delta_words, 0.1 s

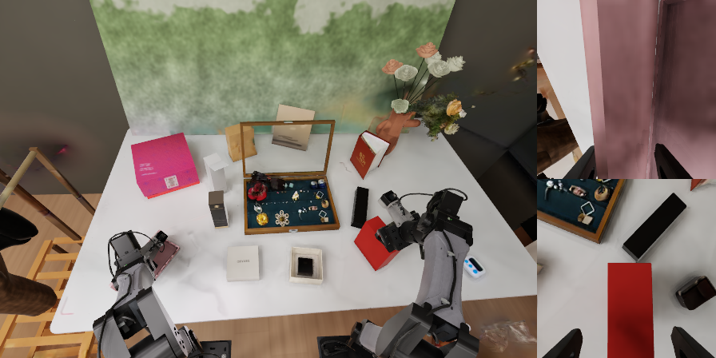R 375 686 366, -11 86 50, 89 -14 43, 76. L -406 823 314, -46 79 40, 71 60 -37, 50. Camera 879, 2 78 63, 100 -2 0

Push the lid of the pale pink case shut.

R tipaway 0 open 1 L right 13 down 2 away 2 tipaway 1 cw 1 close 5
